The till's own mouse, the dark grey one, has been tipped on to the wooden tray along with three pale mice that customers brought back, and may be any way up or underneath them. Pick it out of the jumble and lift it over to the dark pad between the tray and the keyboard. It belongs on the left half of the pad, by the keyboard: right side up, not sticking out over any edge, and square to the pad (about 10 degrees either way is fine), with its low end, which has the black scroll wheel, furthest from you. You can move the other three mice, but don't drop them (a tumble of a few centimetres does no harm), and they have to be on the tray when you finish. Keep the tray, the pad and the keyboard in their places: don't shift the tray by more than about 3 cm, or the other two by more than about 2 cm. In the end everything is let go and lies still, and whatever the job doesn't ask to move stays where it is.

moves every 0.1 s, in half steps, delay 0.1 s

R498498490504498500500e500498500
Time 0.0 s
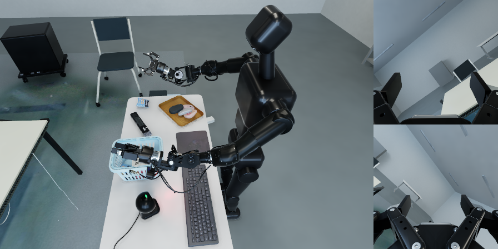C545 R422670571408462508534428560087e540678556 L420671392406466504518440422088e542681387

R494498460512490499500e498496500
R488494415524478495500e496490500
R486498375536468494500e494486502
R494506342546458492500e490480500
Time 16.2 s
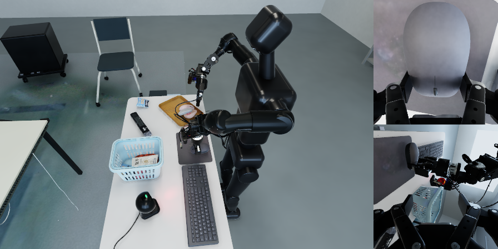C545 R517709504483537409510408461081e569647585 L511760455499599515485485598061e531652407

L486536489e499514524
L500534502
L504530504
L504518504
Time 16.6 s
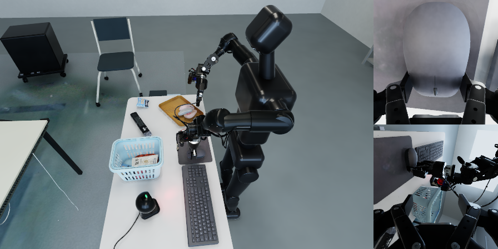C545 R517709504483537409510408461081e569647585 L507766451496599512490488599061e531653410

L504508504
hold
hold
hold
L502500502502500500518
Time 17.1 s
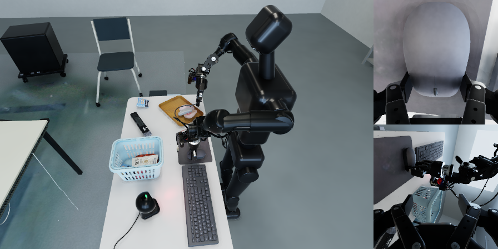C545 R517709504483537409510408461081e569647585 L507767451496599512490488599061e531655410

L500500502500500500518
L500500500500500500515
hold
hold
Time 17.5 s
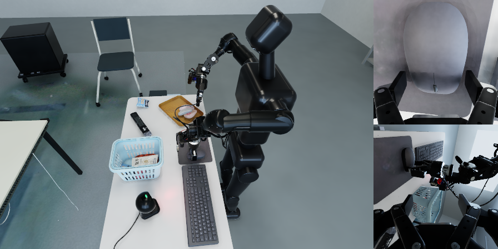C545 R517709504483537409510408461081e569647585 L507767452496599512490488599077e531654410

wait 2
L500480498
L502460496
L499438484
L499428470
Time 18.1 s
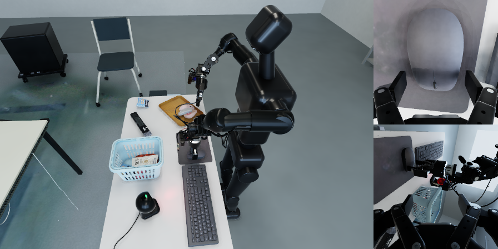C545 R517709504483537409510408461081e569647585 L508764451497599512490488599077e531652409

L500426450
L503426436
L505432430e526418459
L503438430e532422467
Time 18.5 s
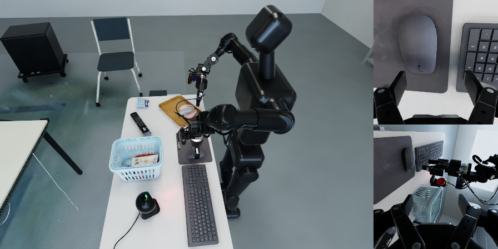C545 R517709504483537409510408461081e569647585 L510750442497599512490488599077e533639400

L501450446
L498464460
L499482478
L498492492e506488504
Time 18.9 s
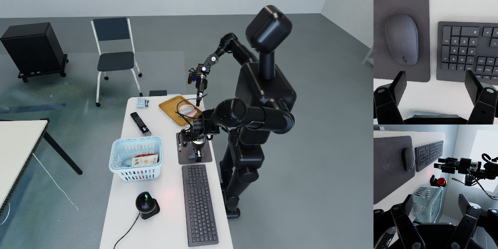C545 R517709504483537409510408461081e569647585 L511741431496599512490488599077e538627393

Le502492508
hold
hold
hold
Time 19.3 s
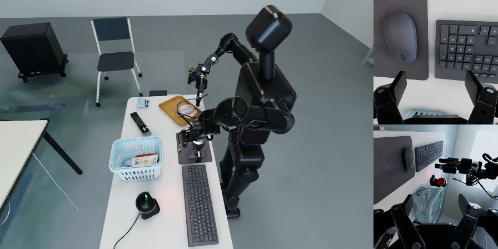C545 R517709504483537409510408461081e569647585 L511740430496599512489487599077e539626393

hold
hold
hold
hold
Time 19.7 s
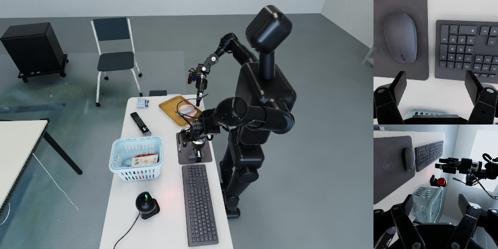C545 R517709504483537409510408461081e569647585 L511740430496599512490487599077e539626393

hold
hold
hold
hold
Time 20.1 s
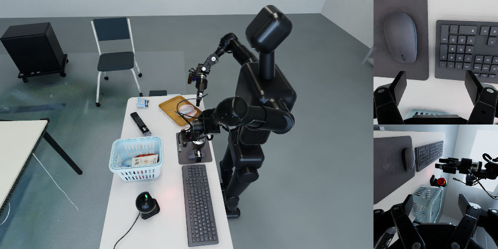C545 R517709504483537409510408461081e569647585 L511740430496599512490487599077e539626393

hold
hold
hold
hold
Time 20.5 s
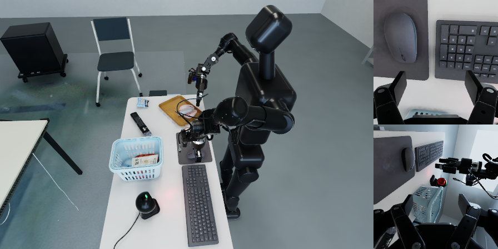C545 R517709504483537409510408461081e569647585 L511740430496599512490487599077e539626393

done
